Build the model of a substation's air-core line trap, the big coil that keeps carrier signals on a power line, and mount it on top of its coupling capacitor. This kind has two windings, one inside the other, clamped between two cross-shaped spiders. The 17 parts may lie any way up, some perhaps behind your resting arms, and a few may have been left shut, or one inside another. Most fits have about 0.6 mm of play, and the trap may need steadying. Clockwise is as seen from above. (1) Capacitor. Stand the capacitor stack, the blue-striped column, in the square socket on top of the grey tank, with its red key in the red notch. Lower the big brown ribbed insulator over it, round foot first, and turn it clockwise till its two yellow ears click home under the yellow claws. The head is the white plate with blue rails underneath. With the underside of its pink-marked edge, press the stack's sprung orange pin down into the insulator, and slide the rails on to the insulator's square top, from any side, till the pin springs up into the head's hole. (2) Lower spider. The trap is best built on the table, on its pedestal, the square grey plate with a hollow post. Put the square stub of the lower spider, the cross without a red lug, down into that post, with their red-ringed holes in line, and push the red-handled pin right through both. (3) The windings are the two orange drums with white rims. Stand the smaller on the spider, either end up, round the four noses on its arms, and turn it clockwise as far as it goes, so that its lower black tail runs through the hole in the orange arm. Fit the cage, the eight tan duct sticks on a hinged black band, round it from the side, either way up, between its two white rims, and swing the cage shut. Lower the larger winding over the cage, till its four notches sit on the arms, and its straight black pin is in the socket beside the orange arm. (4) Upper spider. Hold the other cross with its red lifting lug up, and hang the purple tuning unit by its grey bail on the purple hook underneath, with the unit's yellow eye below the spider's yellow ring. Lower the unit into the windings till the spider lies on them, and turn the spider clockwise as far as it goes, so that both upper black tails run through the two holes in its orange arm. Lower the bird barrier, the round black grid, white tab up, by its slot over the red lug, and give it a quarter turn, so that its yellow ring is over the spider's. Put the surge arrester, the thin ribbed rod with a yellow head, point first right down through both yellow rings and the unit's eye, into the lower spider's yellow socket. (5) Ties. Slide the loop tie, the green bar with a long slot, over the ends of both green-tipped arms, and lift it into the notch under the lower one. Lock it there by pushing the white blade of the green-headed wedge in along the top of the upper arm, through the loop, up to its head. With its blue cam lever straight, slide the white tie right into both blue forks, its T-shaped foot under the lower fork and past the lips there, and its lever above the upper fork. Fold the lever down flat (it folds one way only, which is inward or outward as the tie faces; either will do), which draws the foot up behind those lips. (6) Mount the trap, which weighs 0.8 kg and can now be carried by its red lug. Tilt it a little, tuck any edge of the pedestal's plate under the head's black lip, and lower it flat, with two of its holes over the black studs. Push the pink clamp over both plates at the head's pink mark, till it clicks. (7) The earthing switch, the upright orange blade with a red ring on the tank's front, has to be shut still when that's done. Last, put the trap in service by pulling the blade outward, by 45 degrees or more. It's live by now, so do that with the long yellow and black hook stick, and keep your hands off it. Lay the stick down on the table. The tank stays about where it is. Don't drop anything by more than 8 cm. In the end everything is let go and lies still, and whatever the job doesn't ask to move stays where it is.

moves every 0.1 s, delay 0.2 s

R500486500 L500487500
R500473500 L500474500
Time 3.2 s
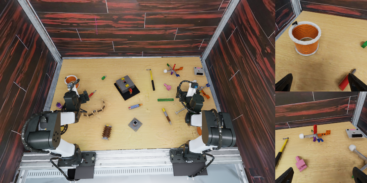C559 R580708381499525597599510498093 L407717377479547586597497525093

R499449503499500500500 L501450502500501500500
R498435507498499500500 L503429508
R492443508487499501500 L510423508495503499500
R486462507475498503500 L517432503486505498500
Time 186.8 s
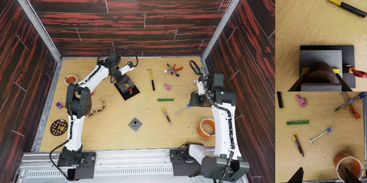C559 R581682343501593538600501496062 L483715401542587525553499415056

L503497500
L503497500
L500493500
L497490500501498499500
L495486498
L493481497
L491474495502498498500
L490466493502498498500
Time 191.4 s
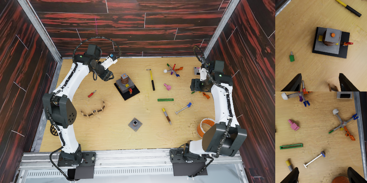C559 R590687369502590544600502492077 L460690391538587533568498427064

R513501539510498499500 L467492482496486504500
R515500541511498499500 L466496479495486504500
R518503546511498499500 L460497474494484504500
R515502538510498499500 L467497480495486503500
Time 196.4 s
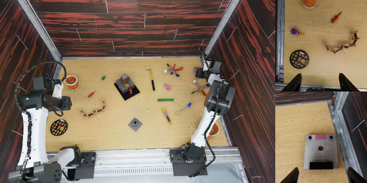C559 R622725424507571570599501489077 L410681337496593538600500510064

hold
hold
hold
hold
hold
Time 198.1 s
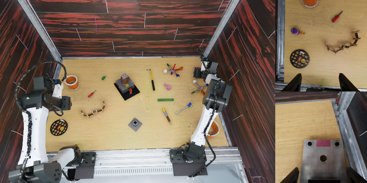C559 R622732430507569572600500491077 L410681337496593537599501511064

R501506506
R502506505
R502505504
R502505503
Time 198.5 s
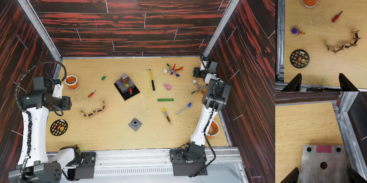C559 R622733432506569572600500491077 L410681337496593537599501511064

R502504501
R502503499
R501502498
R501502498
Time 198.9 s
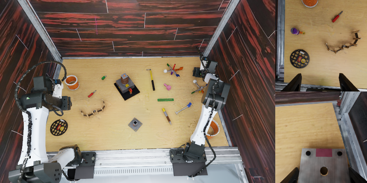C559 R622734434506568573600500492077 L410681337496593537599501511064

R501502498
R501502498
R502502498
R501502498
R501502498
R501502498
R501502498
R501502498
R501502498
R501502498
R501502498
R501501498
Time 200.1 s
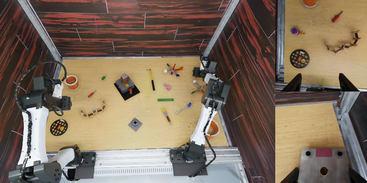C559 R622734434507568573600500491077 L410681337496593537599501511064

R501502498
R501501498
R500501498
R500501498
R500502498
hold
R500501498
R500501499
R500501498
hold
R500502498
R500501498500500500460
R500501499500500500460
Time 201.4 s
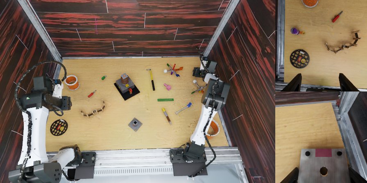C559 R622734434507568573600500490077 L410681337496593537599501511064

R500501498500500500460
R500502498499500500460
R500501498500500500460
R500501498
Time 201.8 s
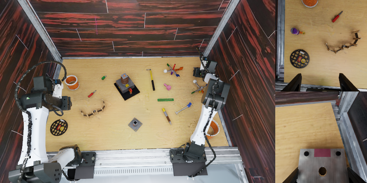C559 R622734434507569572599500490072 L410681337496593537599501511064

R500501499
R500501498
R500501498
R500501498
R500502498
R500501498
R500501498
R500502498
R500502498
R500501498
R500502498
R500502498
R500501498
R500502498
R500502498
R500501498
R500501498
R500502498
R500502498
R500501498
R500502498
R500502498
R500502498
R500502498
R500497499
R500492500
R500482499
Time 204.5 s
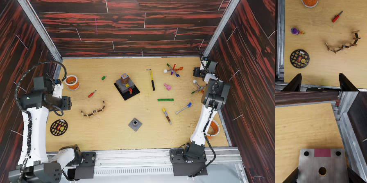C559 R622734434507568573599500490072 L410681337496593537599501511064

R500472499
R496458502500499500490
R491443505
R475429511502497499490
R478431512505497498490
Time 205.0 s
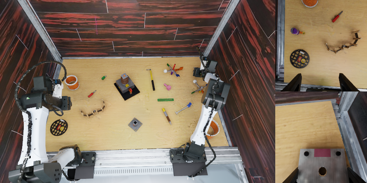C559 R622734433507571570599501490072 L410681337496593536599501511064

R467424516507495498490
R465432513506495498490
R463437511505496499490
R463440508505496499490
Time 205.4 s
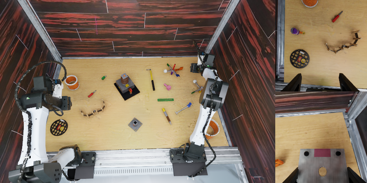C559 R612724436503571570600501494072 L410681337496593536599501511064

R473446506505497499490
R473446506506497499490
R471444505507497498490
R466442505507497498490
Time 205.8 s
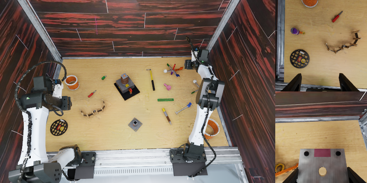C559 R599718438499572569600502500072 L410681337496593536599501511064

R476444505507498498490
R470443505508497499490
R468444503508497499490
R463444501507496499490
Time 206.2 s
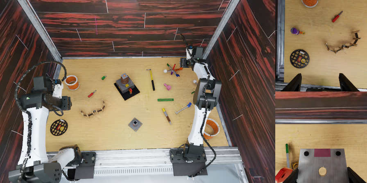C559 R590714439496573568600501504072 L410681337496593536599501511064

R473447501507498499490
R470447501507497500490
R469447499508497500490
R463445498508496500490
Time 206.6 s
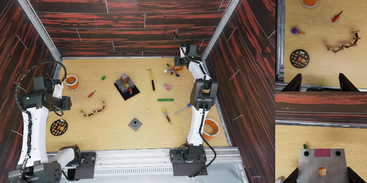C559 R578710438493573568600501509072 L410681337496593536599501511064

R474447499508498499490
R470448497508497499490
R468449496508497500490
R464448494508496500490
